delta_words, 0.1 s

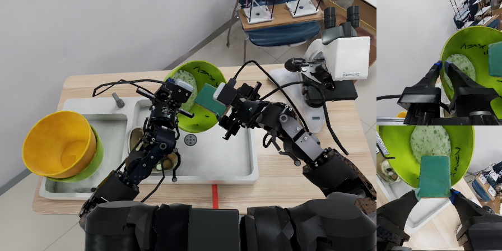R 44 606 347, -49 66 58, 56 -28 78, 55. L -101 555 406, 9 17 98, 77 61 -17, 4. Camera 864, -8 90 43, 100 9 0

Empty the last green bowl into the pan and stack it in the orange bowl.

R left 19 down 19 away 16 tipaway 0 close 42 L close 4
